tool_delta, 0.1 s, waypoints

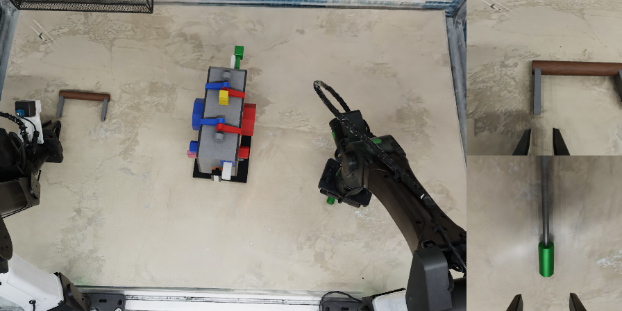R 230 939 215, -2 100 -3, 92 1 -39, 39. L -406 968 376, 12 53 84, 99 -7 -10, 15. Camera 1002, 1 95 30, 100 -1 0

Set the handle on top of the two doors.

R500501500500499499502 L510495509504506506499
